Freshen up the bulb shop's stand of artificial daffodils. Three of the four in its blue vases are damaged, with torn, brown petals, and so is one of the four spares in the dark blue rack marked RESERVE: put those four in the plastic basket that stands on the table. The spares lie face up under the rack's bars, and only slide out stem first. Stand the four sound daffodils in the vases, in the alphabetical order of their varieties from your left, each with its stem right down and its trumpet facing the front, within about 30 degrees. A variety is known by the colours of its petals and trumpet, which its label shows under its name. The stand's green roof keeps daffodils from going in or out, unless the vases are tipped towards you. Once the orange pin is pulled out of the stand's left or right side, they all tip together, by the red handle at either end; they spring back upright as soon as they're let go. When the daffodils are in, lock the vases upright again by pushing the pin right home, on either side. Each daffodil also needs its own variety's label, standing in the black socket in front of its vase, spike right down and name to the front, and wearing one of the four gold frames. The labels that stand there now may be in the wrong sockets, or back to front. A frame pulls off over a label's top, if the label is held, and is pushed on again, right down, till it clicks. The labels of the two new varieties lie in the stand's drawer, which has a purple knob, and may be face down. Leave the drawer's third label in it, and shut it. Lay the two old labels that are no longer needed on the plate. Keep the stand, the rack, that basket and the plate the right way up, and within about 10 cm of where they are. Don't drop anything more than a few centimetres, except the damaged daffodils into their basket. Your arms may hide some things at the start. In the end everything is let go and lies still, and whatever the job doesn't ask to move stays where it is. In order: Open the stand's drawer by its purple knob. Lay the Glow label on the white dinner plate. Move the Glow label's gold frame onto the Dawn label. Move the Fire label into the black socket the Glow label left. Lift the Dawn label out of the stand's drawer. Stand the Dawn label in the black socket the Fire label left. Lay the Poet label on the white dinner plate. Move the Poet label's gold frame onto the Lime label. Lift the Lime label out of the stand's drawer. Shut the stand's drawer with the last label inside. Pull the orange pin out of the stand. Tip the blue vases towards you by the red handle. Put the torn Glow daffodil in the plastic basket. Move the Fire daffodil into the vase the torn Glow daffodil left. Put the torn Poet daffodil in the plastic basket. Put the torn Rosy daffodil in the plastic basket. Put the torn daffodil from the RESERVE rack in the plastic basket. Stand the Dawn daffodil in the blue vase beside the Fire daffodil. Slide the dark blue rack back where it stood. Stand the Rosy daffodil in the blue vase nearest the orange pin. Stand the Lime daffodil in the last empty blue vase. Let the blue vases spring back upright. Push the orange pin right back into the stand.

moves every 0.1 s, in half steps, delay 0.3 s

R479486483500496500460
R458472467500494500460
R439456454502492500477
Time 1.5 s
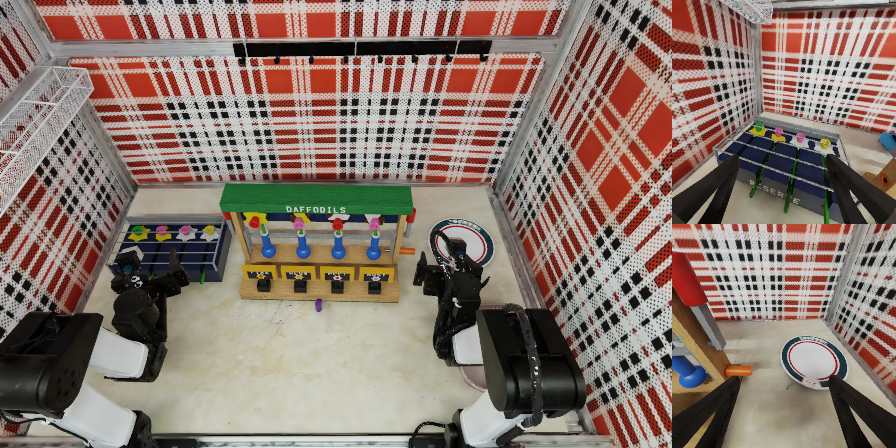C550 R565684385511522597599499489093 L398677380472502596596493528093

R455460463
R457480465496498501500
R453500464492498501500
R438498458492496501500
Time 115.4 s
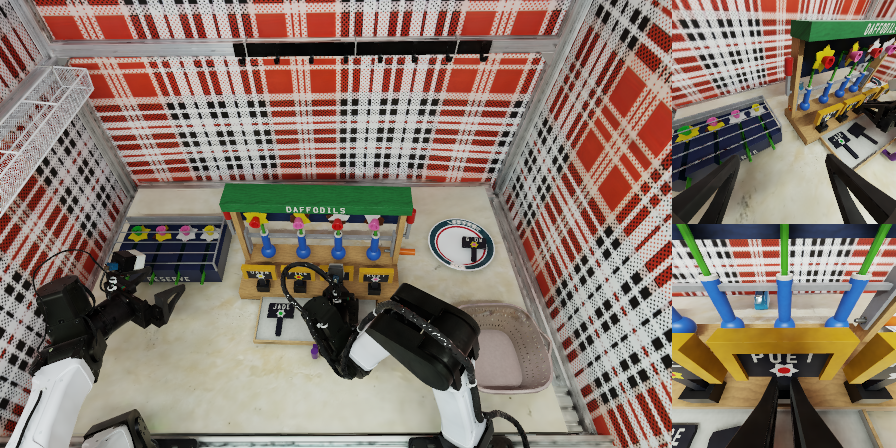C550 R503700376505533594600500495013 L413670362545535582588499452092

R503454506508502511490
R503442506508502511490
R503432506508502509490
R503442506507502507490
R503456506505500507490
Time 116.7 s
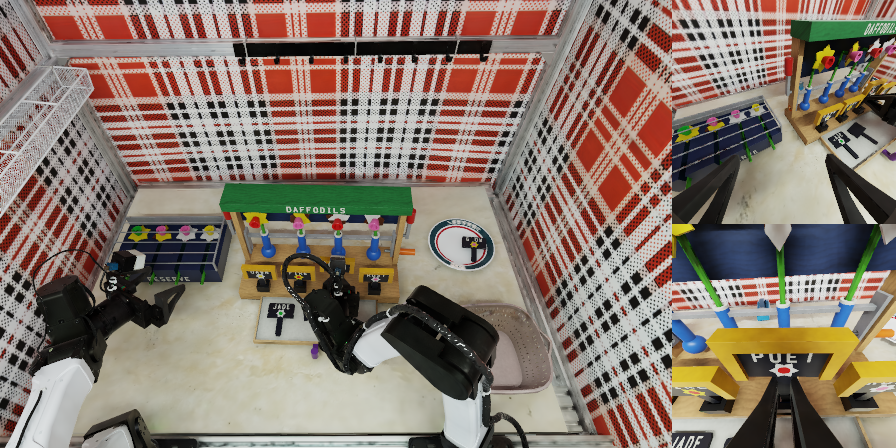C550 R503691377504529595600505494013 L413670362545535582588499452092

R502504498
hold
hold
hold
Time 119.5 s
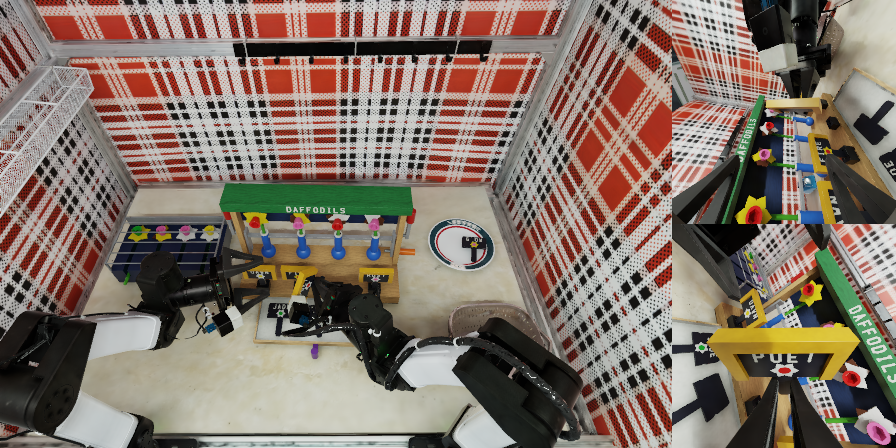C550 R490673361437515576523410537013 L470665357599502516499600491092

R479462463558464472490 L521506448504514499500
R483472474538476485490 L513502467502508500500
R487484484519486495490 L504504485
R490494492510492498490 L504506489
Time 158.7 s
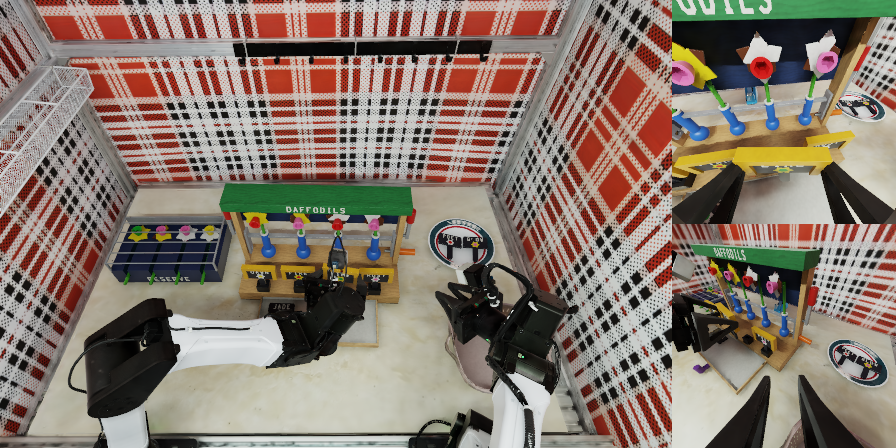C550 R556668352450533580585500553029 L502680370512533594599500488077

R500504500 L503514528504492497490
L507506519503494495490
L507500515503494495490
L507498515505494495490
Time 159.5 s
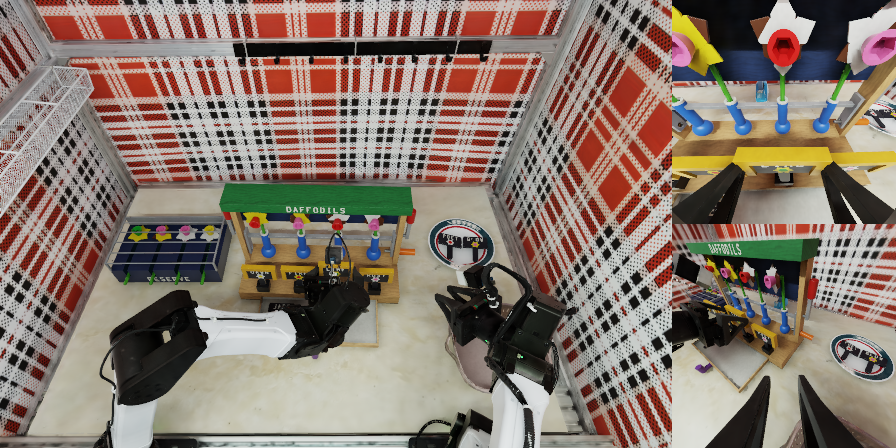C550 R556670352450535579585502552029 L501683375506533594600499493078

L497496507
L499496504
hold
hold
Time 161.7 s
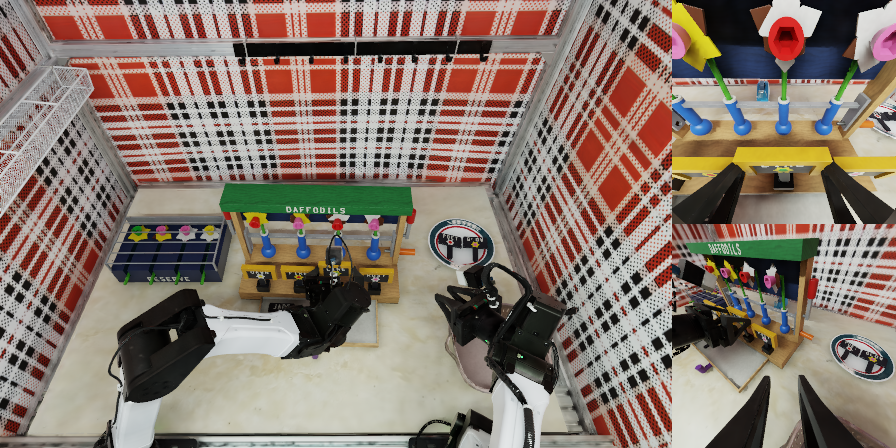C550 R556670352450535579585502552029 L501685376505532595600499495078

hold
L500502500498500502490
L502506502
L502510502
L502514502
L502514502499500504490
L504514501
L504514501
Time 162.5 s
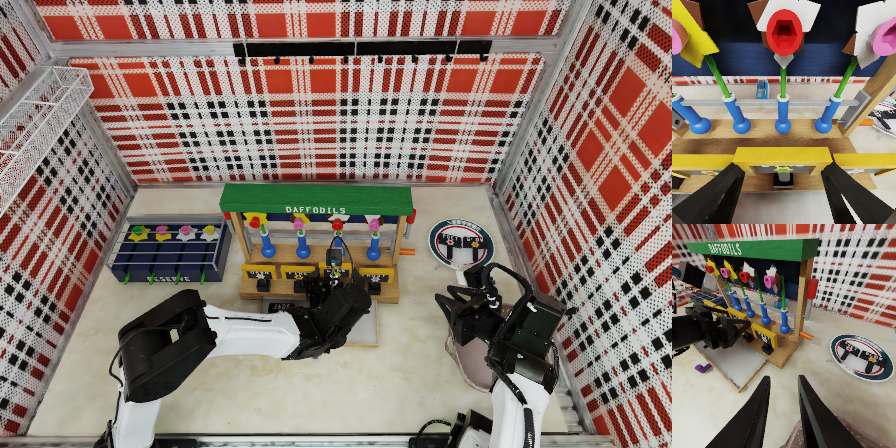C550 R556670352450535580585502552029 L501686376505532594600499495078

L504514499497502505490
L504514501495502505490
L504514501495502505490
L504514499495502505490
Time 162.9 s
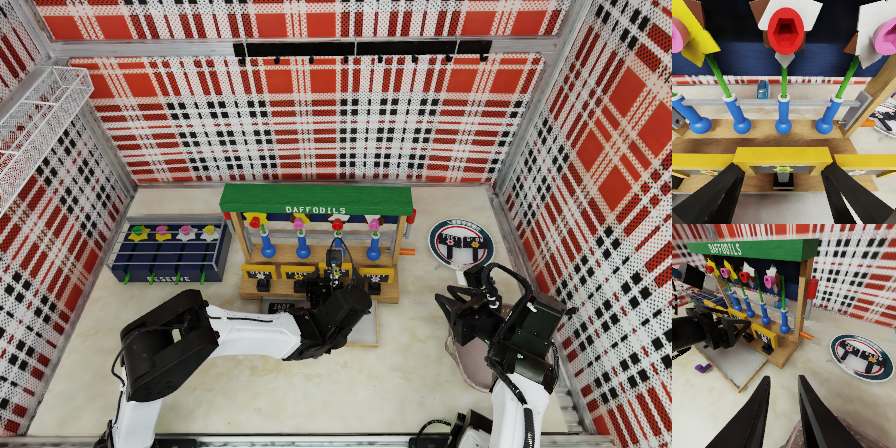C550 R556670352450535580585502552029 L501686376504532595600499496078

L504514499495502505490
L502514500495502505490
L502514500497502505490
L502514498497502505490
L500514498497502505490
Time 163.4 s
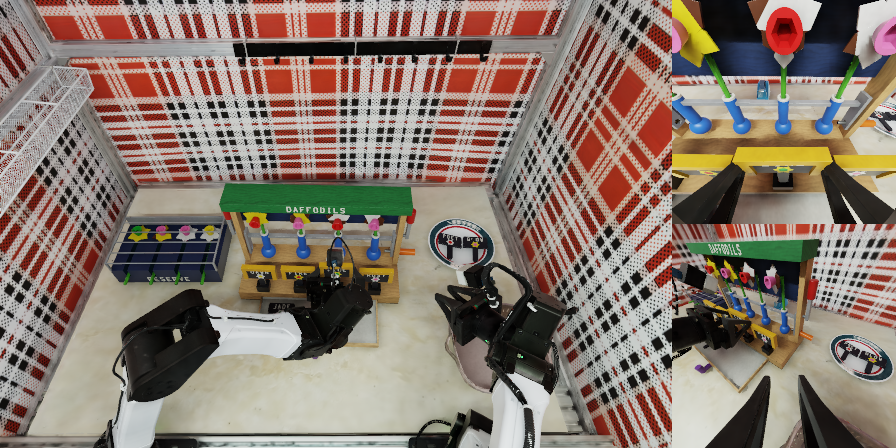C550 R556670352450535580585502552029 L502686376504532595600500496078

hold
L502484502
L502484500
L500484500
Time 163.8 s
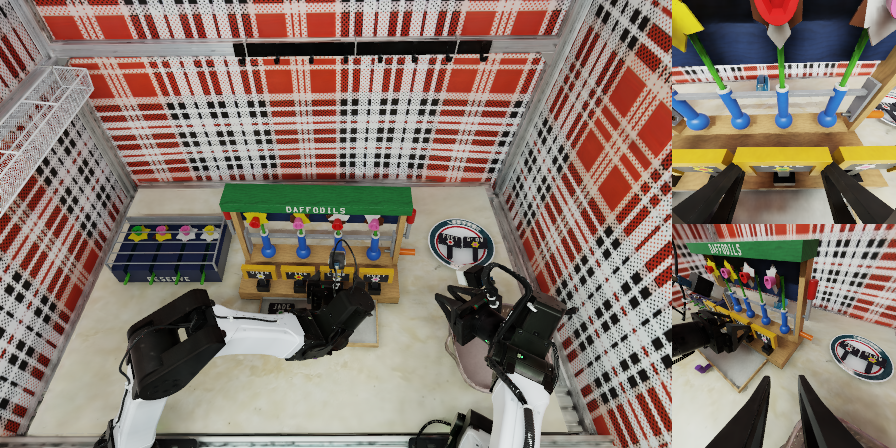C550 R556670352450535580585502552029 L501690376503534594600503495077

L500484500
L500484500
L502486500
L500486500
L500486500
L500486500
L500488500
L500494500
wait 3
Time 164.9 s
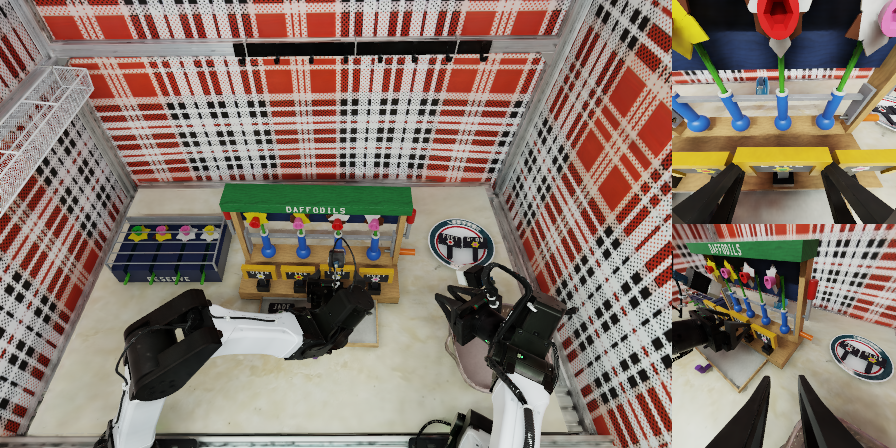C550 R556670352450535580585502552029 L502688376504534594600501495078

L500508502
L500514502
L498516502502500498490
L498522502
L498528502
L501528504
L501528504
L501530504
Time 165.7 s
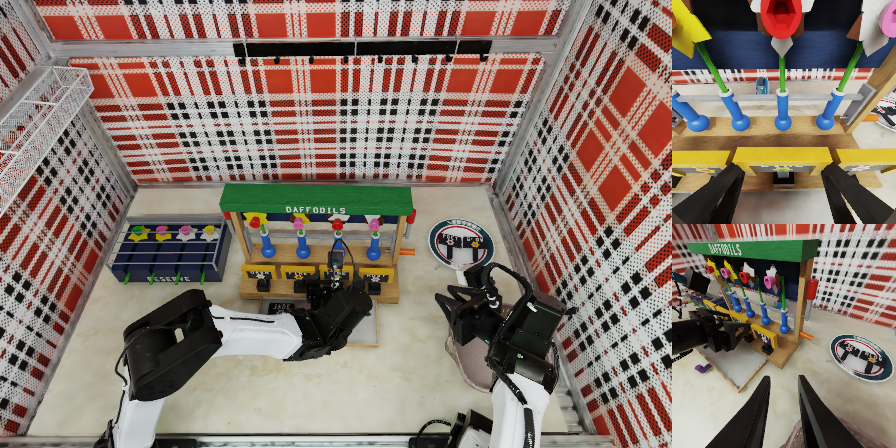C550 R556670352450535580585502552029 L501688376505533594600500495078

L498530502
L498530502
L498530502
L500530502
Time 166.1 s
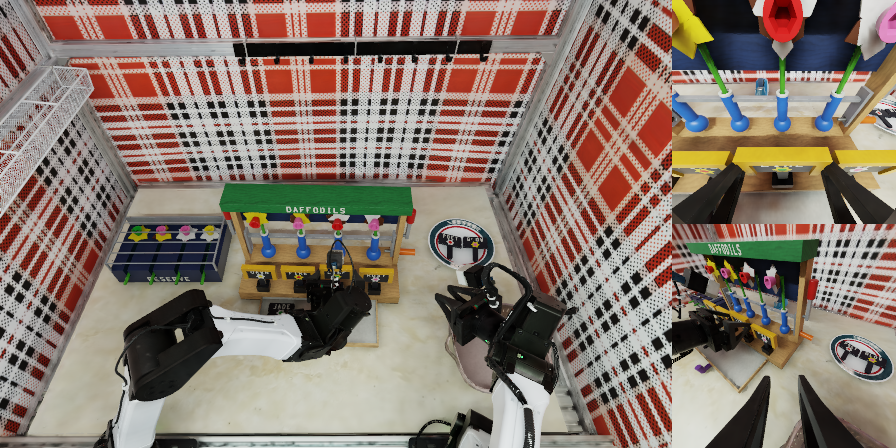C550 R556670352450535580585502552029 L502688376505532595600499495078

L498528502
L498520502
L498508502
L498506502
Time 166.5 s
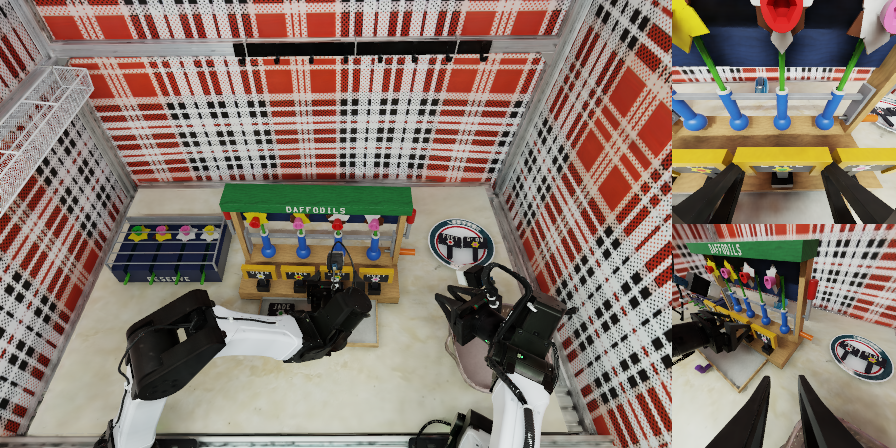C550 R556670352450535580585502552029 L502691376505533594600500495078

L498506500
L498506500
L500506500
L498506500
L500506500
L500506500
L500506498
L500506498
L500504498
L500504500
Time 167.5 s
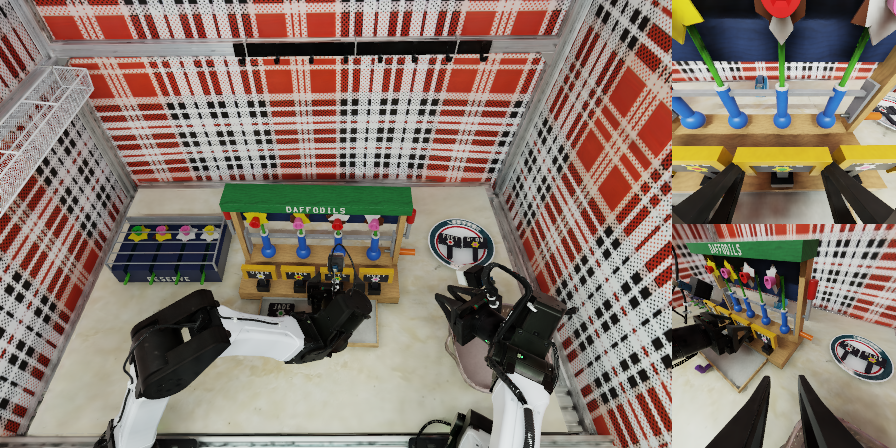C550 R556670352450535580585502552029 L502691376505532595600500495078

L500504500
L500504498
L500504498
L500504498
L498504500
L498504500498498500514
L498504500498498500505
hold
L500490502504498497495
L503476504505498493500
L503476504507498493500
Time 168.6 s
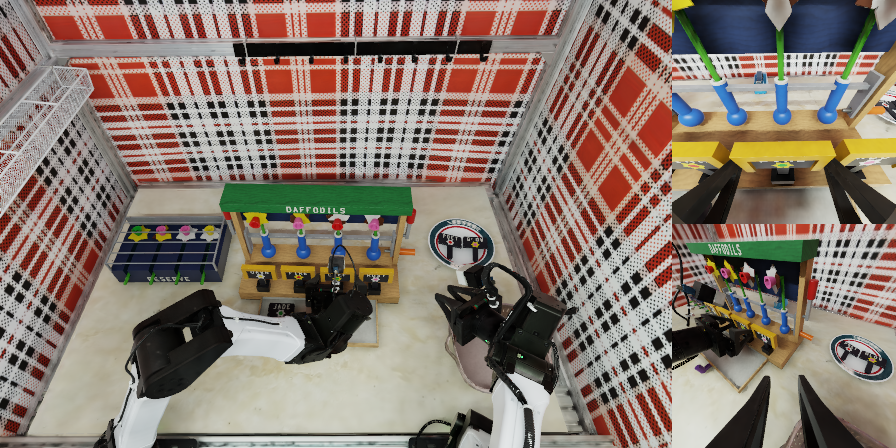C550 R556670352450535580585502552029 L501695376504535593600503494083

L503476504507498493500
L503472491505500493500
L500472478503502495500
L495468460504504497500
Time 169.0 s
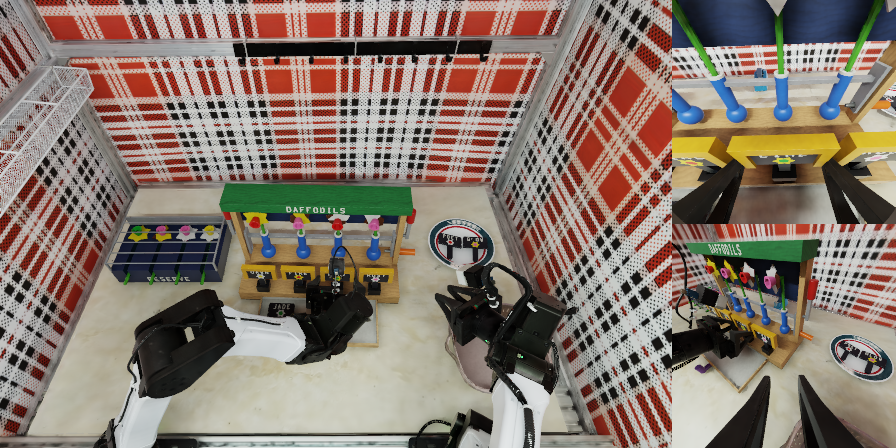C550 R556670352450535580585502552029 L502694376505535594600502494082

L497460446
L496460428502500498473
L493466416497494496473
L485478425496492499486
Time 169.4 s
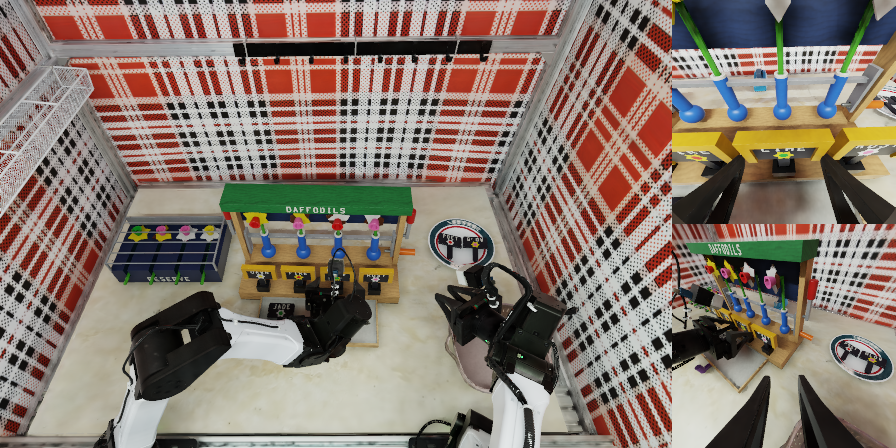C550 R556670352450535580585502552029 L502693372507535594600502492082

L473506428492492501500
L466528433490492504500
L463544427487494504500
L469534440490496504500
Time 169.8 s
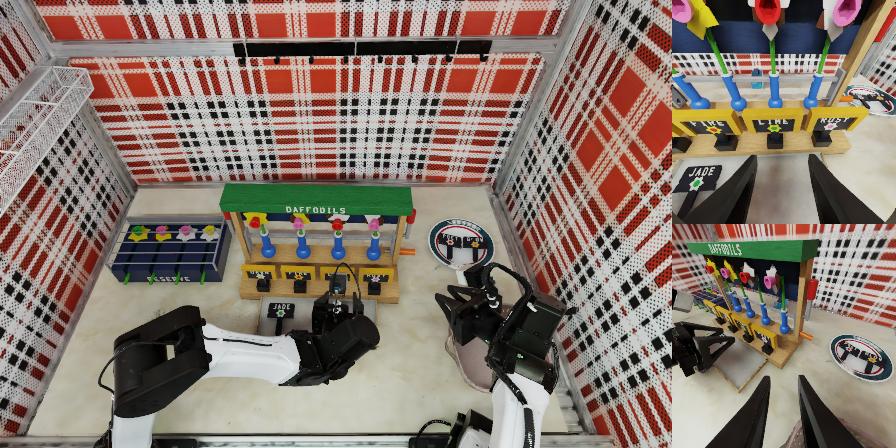C550 R556670352450535580585502552029 L504689360509536593600498492055

L463530439490496504500
L457530438490496504500
L453534429490496504500
L459524442492496503500
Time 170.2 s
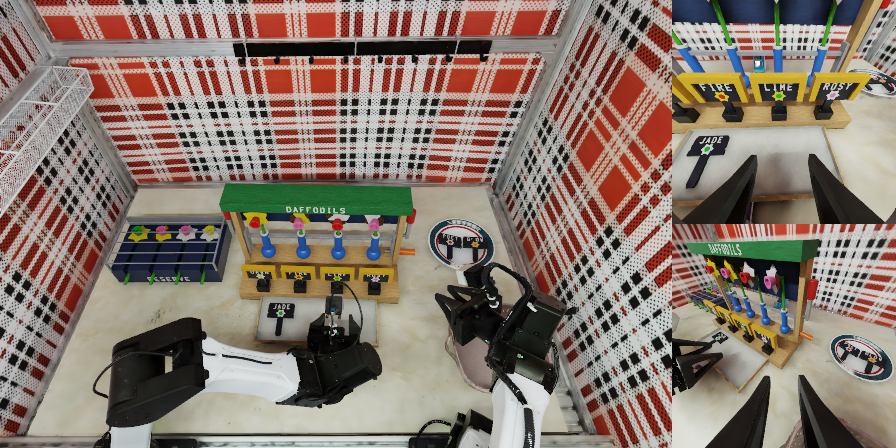C550 R556670352450535580585502552029 L501696350508542590600498492055

L454524445492494503500
L444524445492492503500
L439528440493494505500
L449520454495496507500
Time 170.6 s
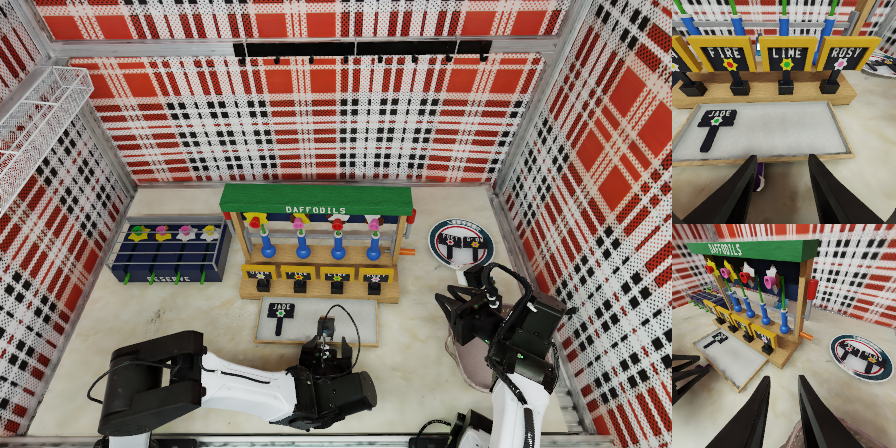C550 R556670352450535580585502552029 L497702340507547588600499493055

L463520486499494504500
L471520511501494504500
L479520518
L481524522
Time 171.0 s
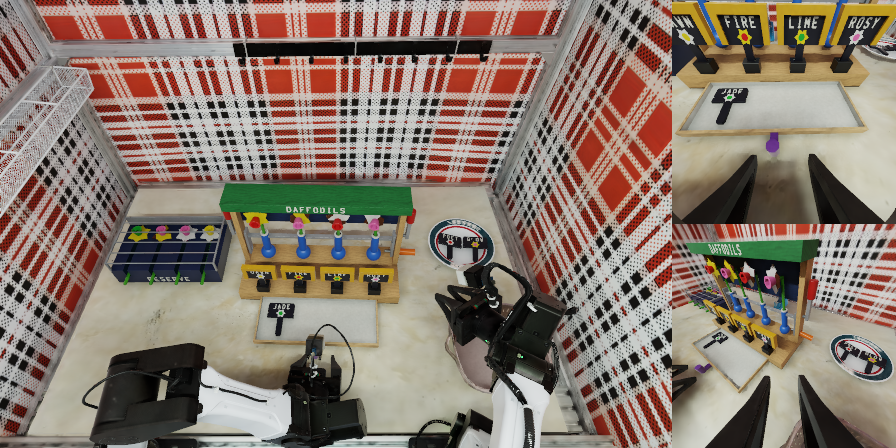C550 R556670352450535580585502552029 L491707333506550586600499494055

L486526523499498506500
L487530520500500510500
L489526516500502510500
L488526514498502511500
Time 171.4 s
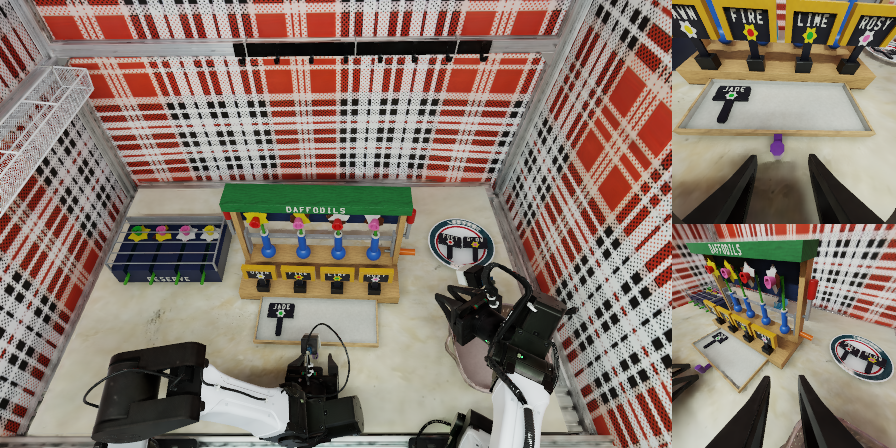C550 R556670352450535580585502552029 L490708335505549587600496496055

L488524514498502511500
L489524516498502511500
L487526517498502513500
L486522511498502513500
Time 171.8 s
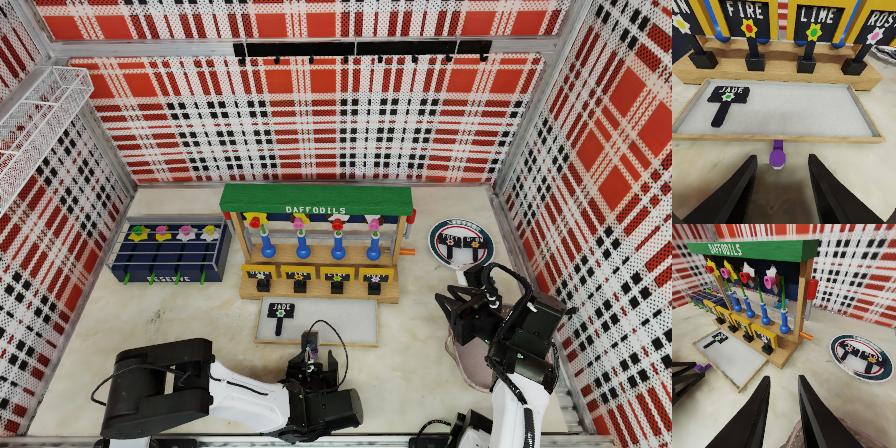C550 R556670352450535580585502552029 L490710338505549587600495497055

L487520506498502511500
L486518500498502511500
L486518500498502511500
L484518501498502513500
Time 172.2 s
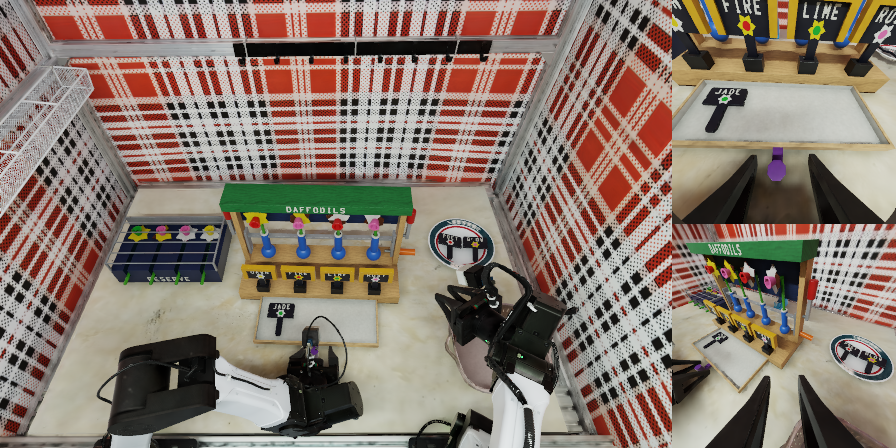C550 R556670352450535580585502552029 L490711340505549587600496497055

L484518501498502513500
L486516500498500511500
L492508499499500506500
L496504499
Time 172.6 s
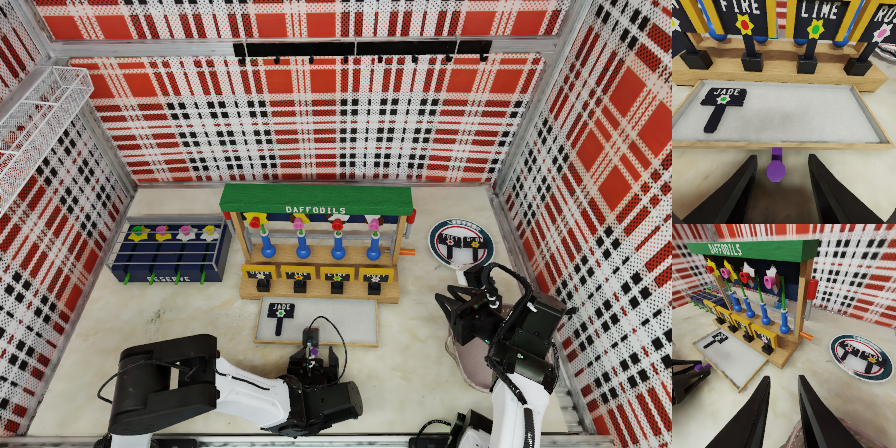C550 R556670352450535580585502552029 L490712340505549587600498496055

L496500499
hold
hold
hold
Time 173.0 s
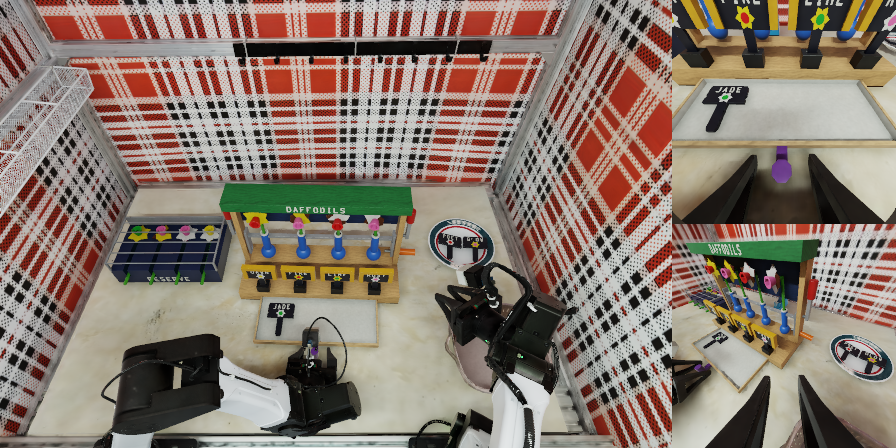C550 R556670352450535580585502552029 L489713340504550587600499496055

hold
hold
hold
hold
